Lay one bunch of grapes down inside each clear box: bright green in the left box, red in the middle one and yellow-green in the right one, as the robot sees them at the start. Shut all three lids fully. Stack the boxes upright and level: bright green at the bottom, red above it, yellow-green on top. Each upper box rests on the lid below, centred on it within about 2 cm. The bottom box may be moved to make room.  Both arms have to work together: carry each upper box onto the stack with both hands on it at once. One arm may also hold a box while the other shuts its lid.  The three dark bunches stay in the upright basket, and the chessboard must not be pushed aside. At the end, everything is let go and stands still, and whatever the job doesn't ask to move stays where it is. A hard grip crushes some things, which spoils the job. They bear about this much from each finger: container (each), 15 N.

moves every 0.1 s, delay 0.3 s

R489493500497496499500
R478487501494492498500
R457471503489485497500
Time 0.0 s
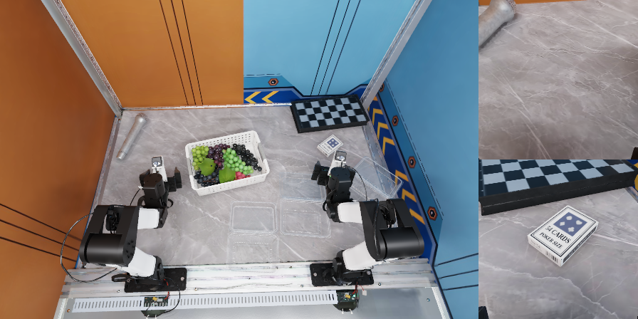C560 R584724378519539590598500480099 L423727370485542589599513510098

R442458506486479496500
R430461503480475495500
R426474495474473493500
R424493489470473491500
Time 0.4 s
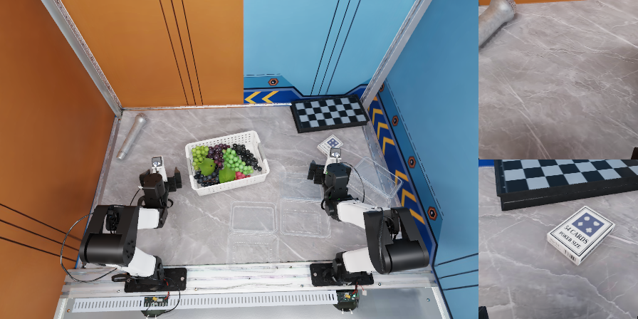C560 R576719379511543590599498489099 L423727370485542589599513510098

R424503486469473490500
R423514486470474489491
R423518486471475490491
R423522487474476491489
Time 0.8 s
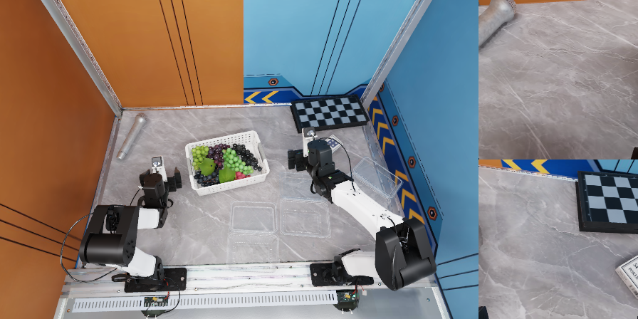C560 R548703382488555583598494518099 L423727370485542589599513510098

R423522489477478492494
R426523489479479492491
R427522490480479493494
R443518490483483494494
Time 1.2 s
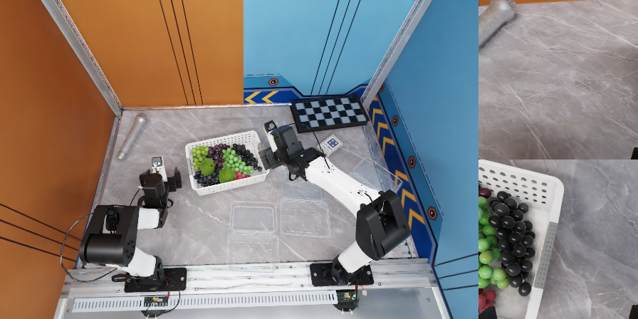C560 R520707380475575561589493545086 L423727370485542589599513510098

R458515490486486495500
R481510489490491496500
R494506491493495497500
R501504492496497498500
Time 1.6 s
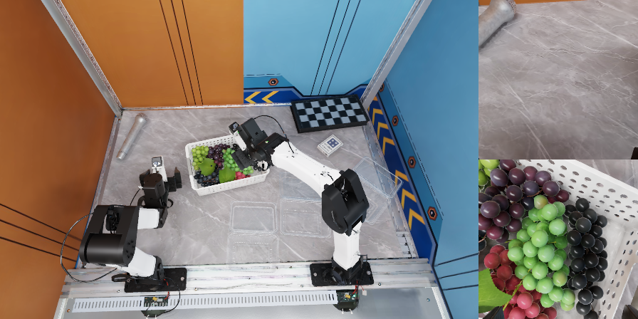C560 R496713379469585543578497562077 L423727370485542589599513510098

R500502495497498498500
R499501497
R499500497
R498501498
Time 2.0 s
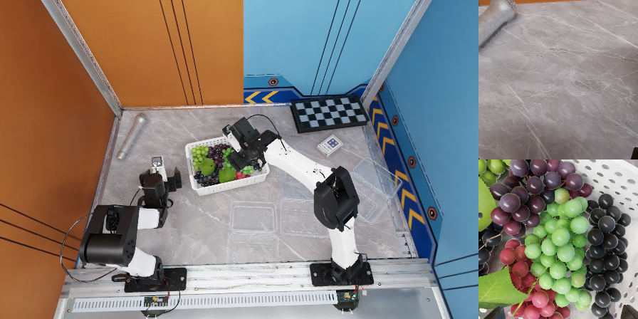C560 R493715377470588537575498566076 L423727370485542589599513510098

R499502499
R499502499
hold
hold
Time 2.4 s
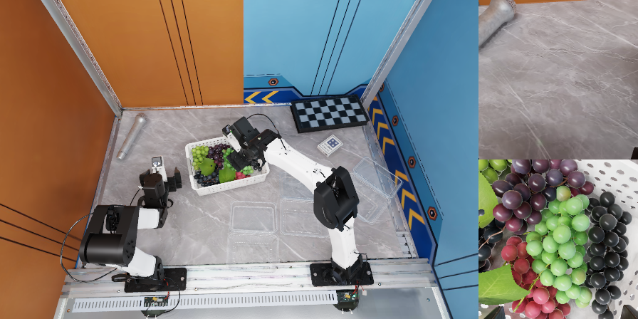C560 R493715377470589536575499566076 L423727370485542589599513510098

R498499500
R499499500
hold
hold
hold
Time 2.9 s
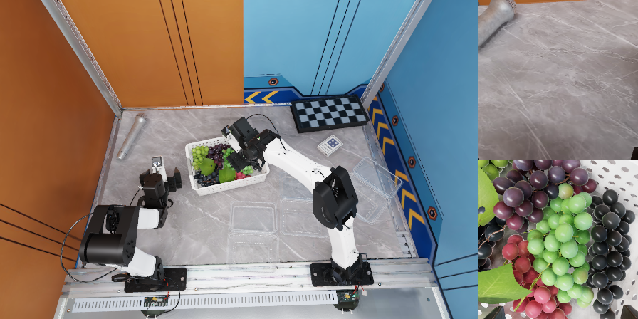C560 R493716376470589535574499567076 L423727370485542589599513510098

R495510506
R490521512
R485532517
R484535519501499501500
R484529518
R487514514503499503500
R489508513504499503500
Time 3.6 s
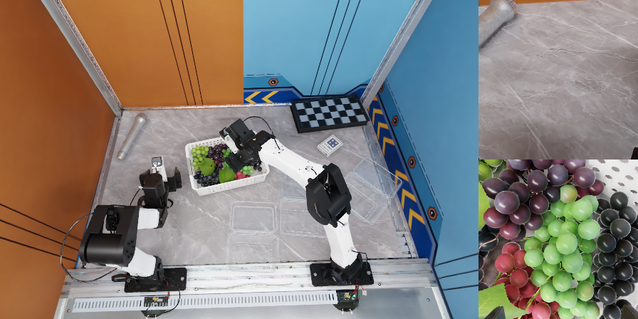C560 R491723379472590533574499567076 L423727370485542589599513510098

R490507511504499503500
R491510510503500503500
R493513508
R495509506
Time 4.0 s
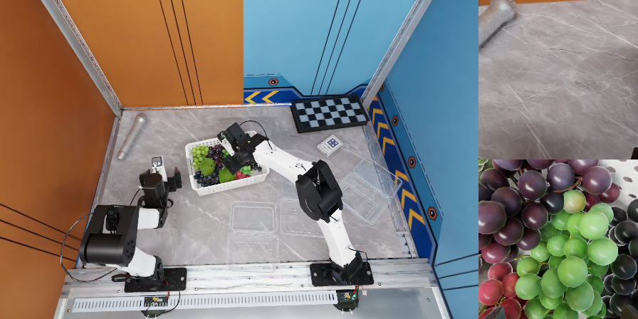C560 R488731381471590533574499568076 L423727370485542589599513510098

R496508505
R496508504
R497510504
R497513503
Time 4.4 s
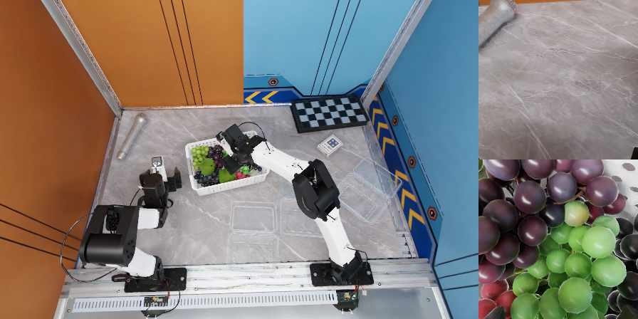C560 R487734383470589534574499568076 L423727370485542589599513510098

R498514503
R499512502
R499510500
R500510500500500499495
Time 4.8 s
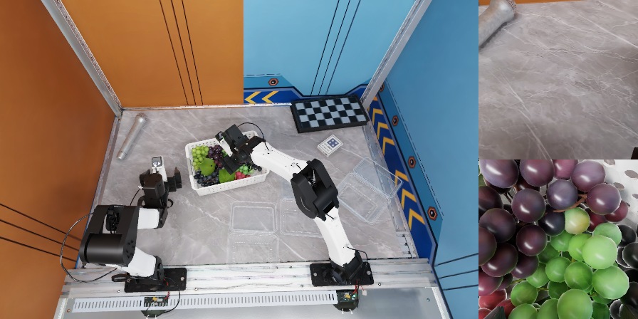C560 R486735384469589535574499568076 L423727370485542589599513510098

R500509500499500499495
R501509499499500499491
R501508499499500499491
R501507499499500499491
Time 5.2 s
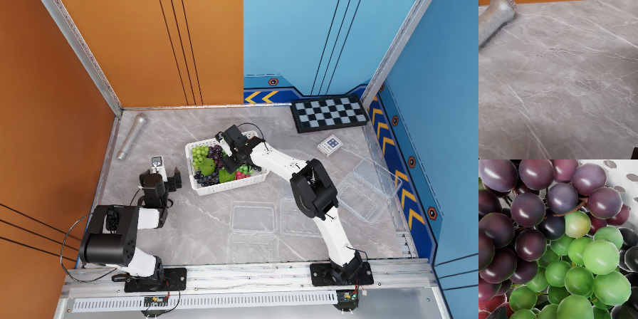C560 R485735385469588535574499568073 L423727370485542589599513510098

R502506499499500499491
R503505499500500499491
R504504500500500499491
R505504500500501499491
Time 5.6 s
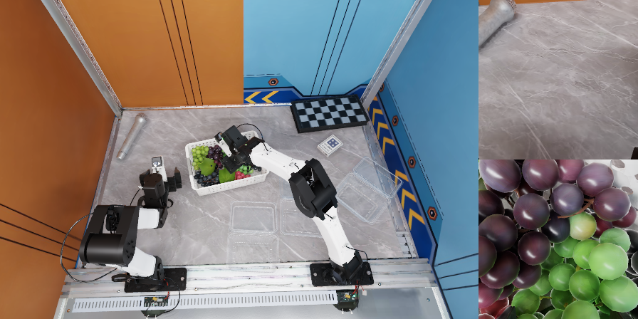C560 R484736385468588534573500568060 L423727370485542589599513510098

R504504500500501499491
R504504499500501499491
R504504499500501499491
R505504500500501499491
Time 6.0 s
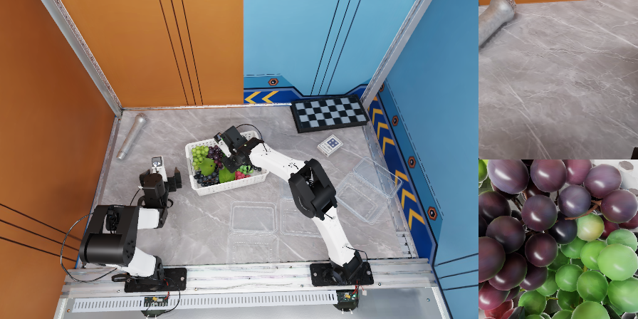C560 R484736384468588534573500569049 L423727370485542589599513510098

R505504500500501499491
R505504500500501499491
R504504499500501499495
R504504499500501499495
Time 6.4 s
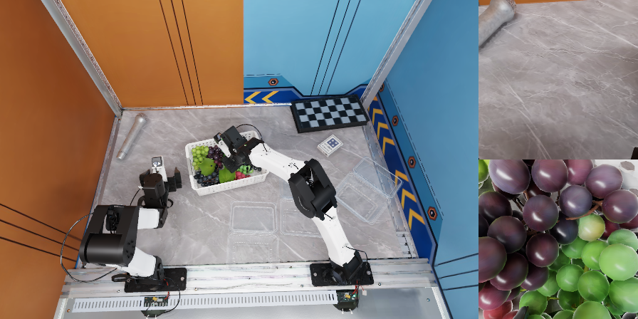C560 R483736384468588534573500569044 L423727370485542589599513510098

R504504499500501499495
R505504500500501499506
R505504500
R505504500
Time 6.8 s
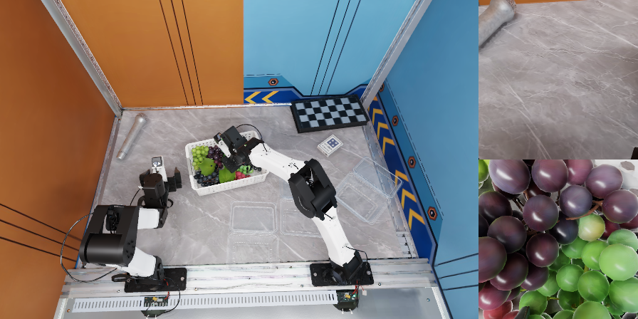C560 R483736384468588534573500569043 L423727370485542589599513510098

R505504499
R505504499
R504504499
R504504499
R502494501
R500483503
R498466504500500500500
R497450505
R498432502
R499421499503500502500
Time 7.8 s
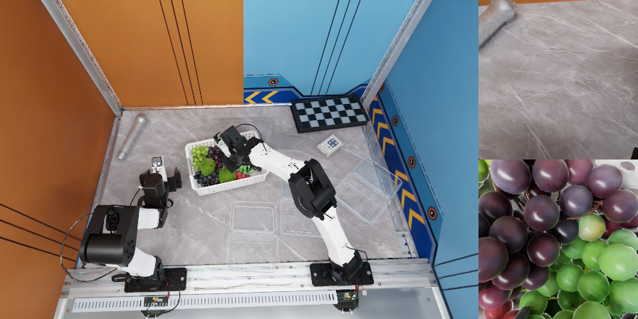C560 R483736384469589533573500569043 L423727370485542589599513510098

R502424495503500503500
R506432488
R511447477500499500500 L506498488499508500500
R512450470500497500500 L512495477498515500500
